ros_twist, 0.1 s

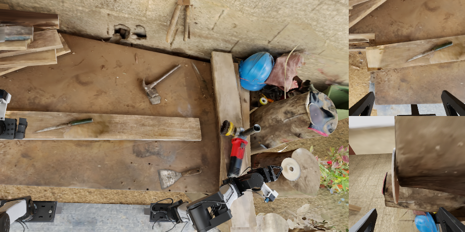R 188 -721 262, 36 -93 4, 5 -2 -100, 84. L 278 351 305, 48 0 -88, -2 -100 -1, 95. Camera 14 11 1147, 38 -25 -89, 1 -96 28

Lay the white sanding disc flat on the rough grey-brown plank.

right_twist: {linear: {x: 0.020, y: -0.040, z: 0.006}, angular: {x: 0.00, y: 0.00, z: 0.00}}
right_gripper: {position: 0.084}
left_twist: {linear: {x: 0.000, y: 0.000, z: 0.000}, angular: {x: 0.00, y: 0.00, z: 0.00}}
left_gripper: {position: 0.095}
